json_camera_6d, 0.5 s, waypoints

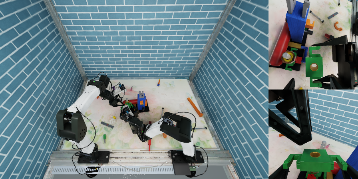R -53 134 805, -37 -68 63, 90 -43 7, 85. L -89 88 774, 69 44 57, 31 53 -79, 55. Camera 861, -1 -64 -77
{"right": {"position": [-0.053, 0.134, 0.805], "rotation": [-0.224, -0.591, -0.775, 0.901, -0.428, 0.066], "gripper": 0.085}, "left": {"position": [-0.089, 0.088, 0.774], "rotation": [0.651, -0.723, -0.230, 0.309, 0.529, -0.790], "gripper": 0.055}}

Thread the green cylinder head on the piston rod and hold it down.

{"right": {"position": [-0.053, 0.134, 0.803], "rotation": [-0.221, -0.590, -0.777, 0.902, -0.427, 0.068], "gripper": 0.044}, "left": {"position": [-0.088, 0.089, 0.772], "rotation": [0.645, -0.729, -0.228, 0.301, 0.517, -0.802], "gripper": 0.056}}
